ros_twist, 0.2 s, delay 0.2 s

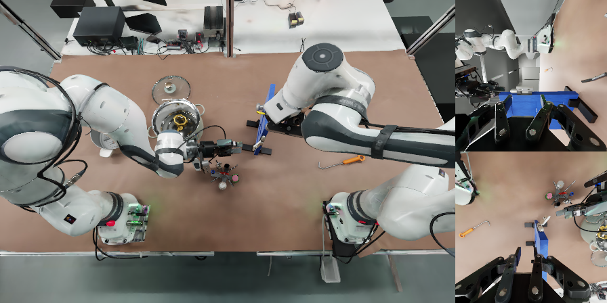R 284 -167 328, 13 -3 -99, 21 98 0, 30. L 238 -29 200, 5 -100 -2, 0 2 -100, 68. Camera -51 22 935, 35 1 -94, 0 -100 -1

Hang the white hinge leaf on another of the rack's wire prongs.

right_twist: {linear: {x: 0.000, y: 0.000, z: 0.000}, angular: {x: 0.00, y: 0.00, z: 0.00}}
right_gripper: {position: 0.030}
left_twist: {linear: {x: -0.003, y: 0.000, z: 0.000}, angular: {x: 0.00, y: 0.00, z: 0.00}}
left_gripper: {position: 0.068}
